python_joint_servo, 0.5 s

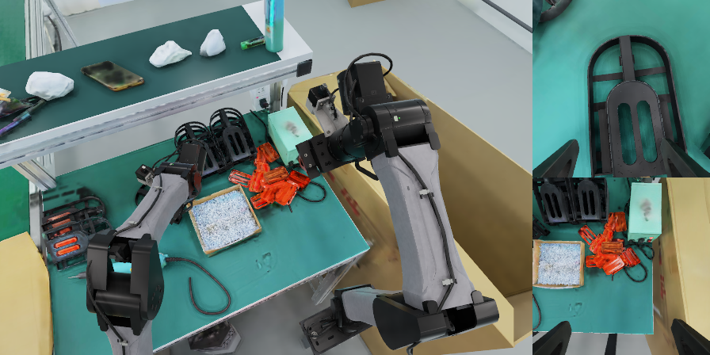R joints -13 76 99 -83 -7 -13, 277 -272 306, 49 2 -87, 3 -100 -1, 92. L joints -30 128 102 -54 -31 -67, 452 72 51, 40 37 -84, 64 -77 -4, 77. Camera -15 -20 818, 48 -21 -85, -41 -91 -1
right.servo_j([-0.231, 1.328, 1.725, -1.457, -0.114, -0.221])
right.gripper.move(0.092)
left.servo_j([-0.531, 2.232, 1.787, -0.936, -0.536, -1.166])
left.gripper.move(0.077)

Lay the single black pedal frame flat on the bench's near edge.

left.servo_j([-0.527, 2.215, 1.775, -0.918, -0.535, -1.167])
left.gripper.move(0.078)
